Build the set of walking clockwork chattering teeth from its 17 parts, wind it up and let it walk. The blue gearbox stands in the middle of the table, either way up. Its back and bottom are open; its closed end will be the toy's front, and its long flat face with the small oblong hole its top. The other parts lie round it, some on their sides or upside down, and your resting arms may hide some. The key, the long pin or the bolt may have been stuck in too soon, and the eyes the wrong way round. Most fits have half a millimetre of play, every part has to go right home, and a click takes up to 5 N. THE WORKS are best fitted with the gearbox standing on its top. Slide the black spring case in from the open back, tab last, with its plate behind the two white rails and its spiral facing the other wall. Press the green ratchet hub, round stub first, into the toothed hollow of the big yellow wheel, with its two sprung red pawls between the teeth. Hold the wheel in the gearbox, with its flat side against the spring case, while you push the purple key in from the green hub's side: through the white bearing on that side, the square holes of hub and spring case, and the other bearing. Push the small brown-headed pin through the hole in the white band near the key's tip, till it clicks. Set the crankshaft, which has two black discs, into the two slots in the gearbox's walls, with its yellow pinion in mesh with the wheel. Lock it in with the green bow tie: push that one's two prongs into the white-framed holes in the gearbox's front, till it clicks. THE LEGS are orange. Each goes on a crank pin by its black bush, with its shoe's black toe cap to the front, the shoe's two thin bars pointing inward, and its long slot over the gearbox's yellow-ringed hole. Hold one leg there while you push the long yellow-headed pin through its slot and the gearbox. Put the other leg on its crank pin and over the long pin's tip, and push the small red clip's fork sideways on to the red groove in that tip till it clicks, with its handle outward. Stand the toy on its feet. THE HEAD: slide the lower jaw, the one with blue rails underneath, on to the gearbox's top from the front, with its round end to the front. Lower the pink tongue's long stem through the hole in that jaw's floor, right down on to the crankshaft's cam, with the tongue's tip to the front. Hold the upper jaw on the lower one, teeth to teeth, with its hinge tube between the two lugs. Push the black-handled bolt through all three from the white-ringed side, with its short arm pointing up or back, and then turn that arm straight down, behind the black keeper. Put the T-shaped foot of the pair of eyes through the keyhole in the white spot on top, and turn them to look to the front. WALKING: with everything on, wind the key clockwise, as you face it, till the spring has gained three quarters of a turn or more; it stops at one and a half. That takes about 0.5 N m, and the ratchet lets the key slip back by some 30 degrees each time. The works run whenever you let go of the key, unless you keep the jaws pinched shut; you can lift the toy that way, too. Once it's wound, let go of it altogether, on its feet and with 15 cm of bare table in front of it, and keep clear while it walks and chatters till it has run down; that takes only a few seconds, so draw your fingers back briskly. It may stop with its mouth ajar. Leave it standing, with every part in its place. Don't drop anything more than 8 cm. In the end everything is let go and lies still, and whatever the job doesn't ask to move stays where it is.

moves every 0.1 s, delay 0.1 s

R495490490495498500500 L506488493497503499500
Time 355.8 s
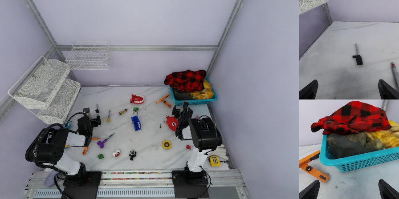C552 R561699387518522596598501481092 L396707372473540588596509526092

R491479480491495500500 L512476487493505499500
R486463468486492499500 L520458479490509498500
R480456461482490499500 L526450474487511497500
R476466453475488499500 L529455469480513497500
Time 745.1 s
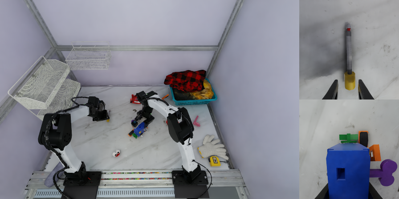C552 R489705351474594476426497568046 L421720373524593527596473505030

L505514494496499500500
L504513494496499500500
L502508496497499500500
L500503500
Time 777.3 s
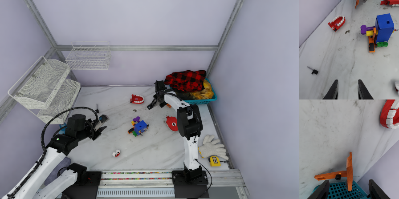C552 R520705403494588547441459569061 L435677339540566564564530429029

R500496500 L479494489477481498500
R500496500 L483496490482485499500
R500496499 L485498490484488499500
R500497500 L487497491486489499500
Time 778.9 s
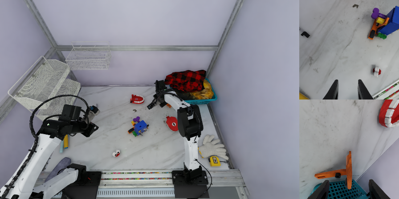C552 R520704403494588547441458569061 L425673334526586544586500449029

hold
hold
hold
hold
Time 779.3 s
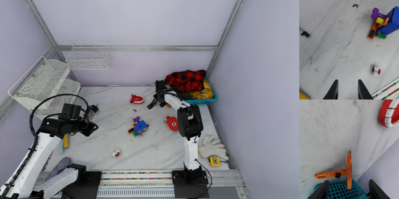C552 R520704403494588547441458569061 L425672334526587543586500450029

hold
hold
R499508504500500500481
R499514507500500499481
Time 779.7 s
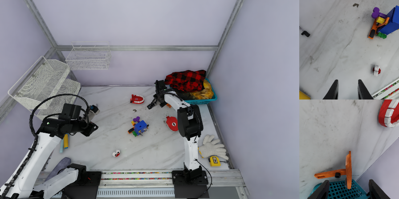C552 R520704403494588548441458569057 L425672334525587543586500450029

R499516508500500499489
R498520510
R498523510
R498523510
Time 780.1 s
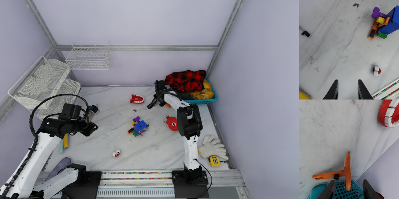C552 R520706404494588548441458569043 L425672334525587543586500450029

R499521509
R499519509
R499518509
R498518509
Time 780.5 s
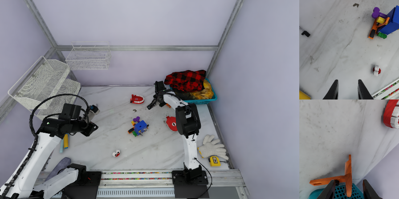C552 R519709406494588547441459569043 L425672334525587543586500450029

R498517508
R498515506
R499513505
R499511504
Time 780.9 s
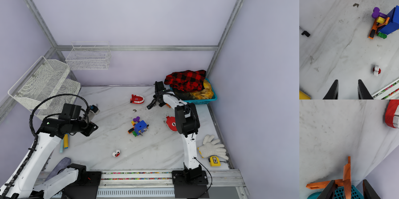C552 R519711407494588548441458569043 L425672334525587543586500450029

R499512503
R499512503
R499512503
R500511502
R500507501
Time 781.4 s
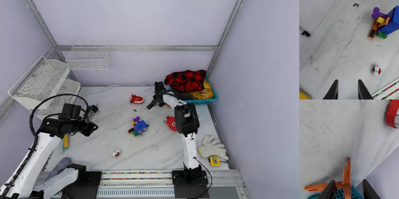C552 R519713408494588548441458569043 L425672334525587543586500450029

hold
hold
hold
hold
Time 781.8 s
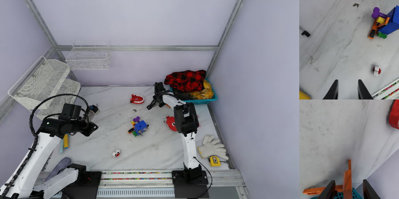C552 R519714408494588548441458569043 L425672334525587543586500450029

R500500499499500500460
R500500499499500500460
R500500499499500500479
R500500499500500500490
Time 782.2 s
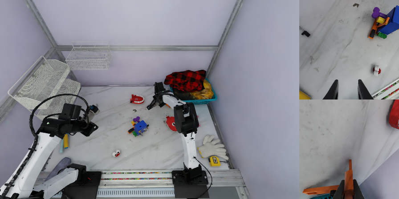C552 R519714408494588548441458569011 L425672334525587543586500450029

R500500499500500500490
R500500499499500500490
hold
hold
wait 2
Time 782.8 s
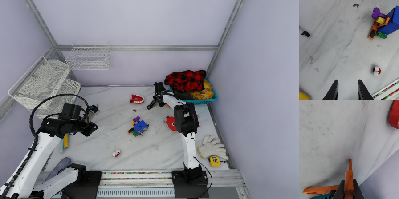C552 R519714408494588547441459569011 L425672334525587543586500450029

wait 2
R500490500
R499479499
R490470497503500500490
R481465494504499501490
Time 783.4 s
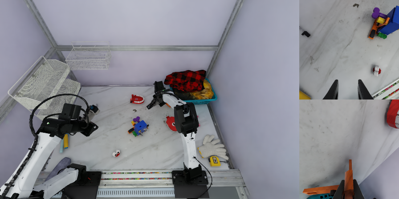C552 R519711409494588547441459569011 L425672334525587543586500450029

R471464489506499501490
R461457488509498502490
R464455490510499503490
R466455489511499503490
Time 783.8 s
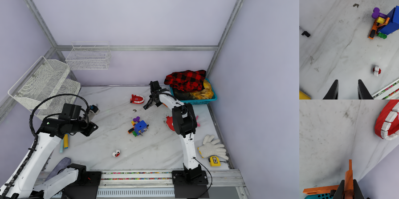C552 R511708406494588548438459567011 L425672334525587543586500450029

R468457488511500503490
R468459486511500503490
R465466478509498504490
R466473473507497504490
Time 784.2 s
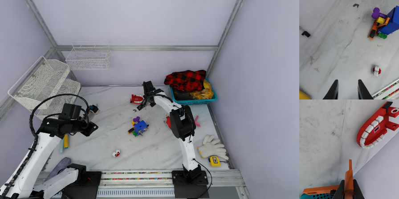C552 R500701402491585553436455562011 L425672334525587543586500450029

R470479471506497504490
R479492471503497503490
R487502470501497502490
R494504475500497502490
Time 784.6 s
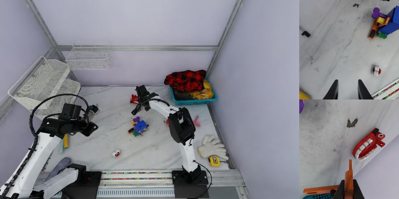C552 R491701392488585552433455559011 L425672334525587543586500450029

R500506481499498502490
R501504487500498503490
R502502490500498503490
R502500492500497503490
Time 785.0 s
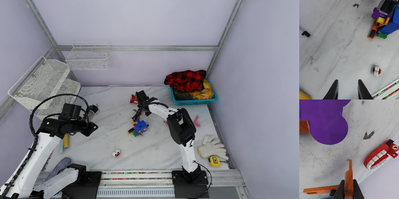C552 R492709385490588546430461560011 L425672334525587543586500450029

R500494495502498504490
R499494497503498504490
R499495498503498504490
R498494500503498503490
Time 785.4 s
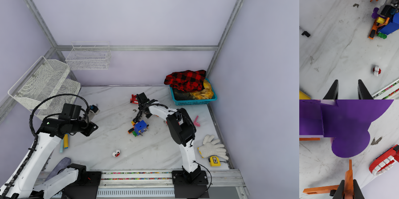C552 R493713383489589544430462560011 L425672334525587543586500450029

R498495499503498503490
R498496499503499503490
R499500498502499503490
R499500497502499502490
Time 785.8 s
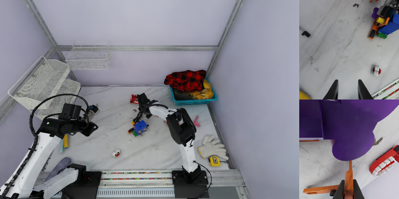C552 R493714384488589545430461559011 L425672334525587543586500450029

R500500496
R500499495
R500499495
R501499494
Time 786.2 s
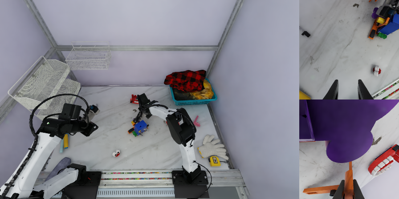C552 R492714384487588546430459559011 L425672334525587543586500450029

R501499494
R501499495
R500500495
R500499496
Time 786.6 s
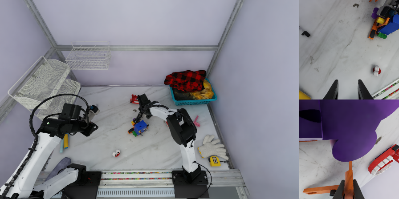C552 R493714384487587547430458558011 L425672334525587543586500450029

R500499497
R500499498
hold
hold
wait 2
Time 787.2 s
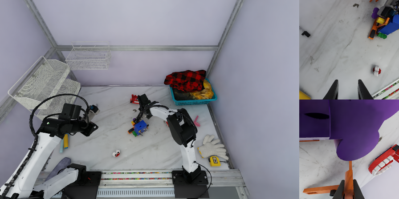C552 R493714383487587547430459558011 L425672334525587543586500450029

R500499499499500501516
R500499500500500501516
R500499501500500501514
R500499502
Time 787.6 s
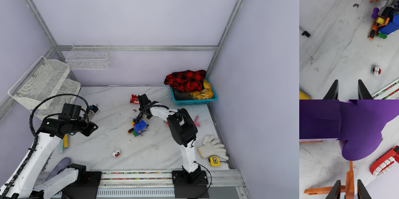C552 R493714383486588545430459558026 L425672334525587543586500450029

R499498502
R500498502
R500498502
R500498502
R499498502
R499498502
R499498502
R499499502
R500499502
R500499502
hold
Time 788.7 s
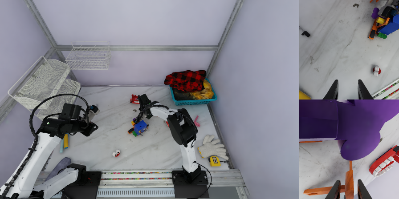C552 R493714383486588545430459558026 L425672334525587543586500450029

hold
R502490496 L500500499500500500540
R503482490 L500500500500500500540
R505473485 L500500500500500500529
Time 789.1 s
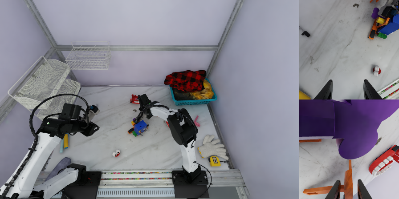C552 R493713383485588546430458558026 L425672334525587543586500450057

R506470481 L500500500500500500508
R507473478498500498500
R508478477496500497500
R510484478494502498500
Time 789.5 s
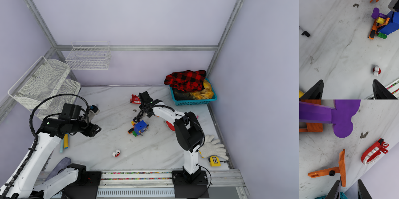C552 R493700379483585549431454556026 L425672334525587543586500450075

R511487481493503500500
R512494488492507505500
R513498493490509510500
R514504497488512514500
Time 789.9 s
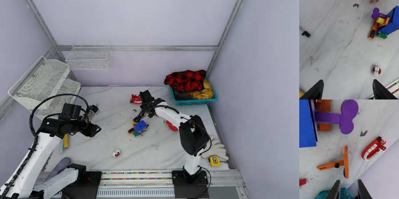C552 R496695375482586547434454559026 L425672334525587543586500450075

R516509498487513517500
R513512497486513519500
R509511498487513521500
R506508501488513522500 L514501503500502500500
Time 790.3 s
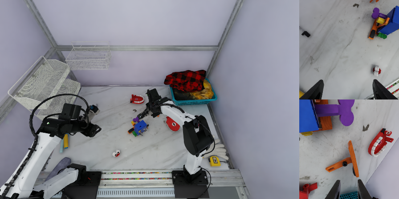C552 R503697375476588541451452573026 L425672334525587543586500450075

R505507503489513523500 L529502507499505501500
R503506503490512522500 L540504511499506502500
R501505502491510520500 L541505516500504502500
R499504502492509519500 L536505517501501502500
